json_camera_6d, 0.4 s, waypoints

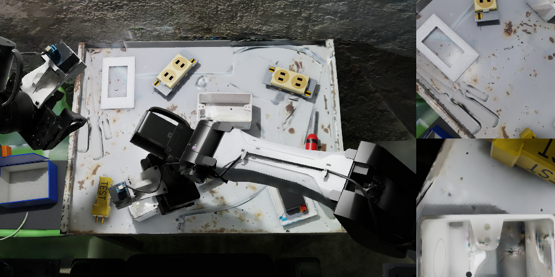R -97 106 838, -43 47 77, -41 -86 29, 61. L -224 -47 715, 42 -9 90, 68 69 -25, 58. Camera 1504, -3 -31 -95
{"right": {"position": [-0.097, 0.106, 0.838], "rotation": [-0.803, 0.187, -0.565, -0.407, -0.865, 0.293], "gripper": 0.061}, "left": {"position": [-0.224, -0.047, 0.715], "rotation": [0.603, -0.719, -0.346, 0.680, 0.690, -0.249], "gripper": 0.058}}

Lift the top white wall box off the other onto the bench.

{"right": {"position": [-0.097, 0.106, 0.839], "rotation": [-0.804, 0.187, -0.565, -0.408, -0.864, 0.294], "gripper": 0.080}, "left": {"position": [-0.224, -0.047, 0.715], "rotation": [0.603, -0.719, -0.344, 0.680, 0.690, -0.249], "gripper": 0.059}}
